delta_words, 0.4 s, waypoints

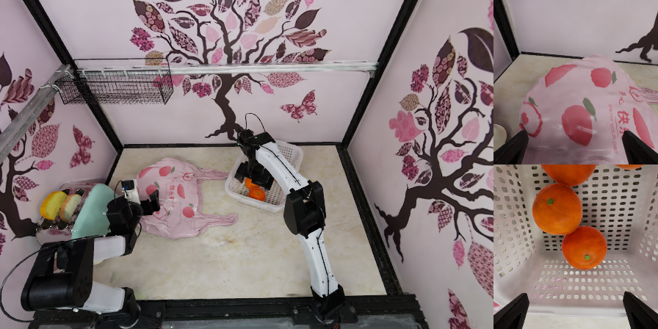R 24 772 531, -4 100 5, 93 6 -37, 94. L -397 785 499, -2 32 95, 100 -6 4, 94. Camera 913, 0 77 63, 100 1 0

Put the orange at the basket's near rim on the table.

R right 12 down 102 away 7 tipnear 4 tipright 3
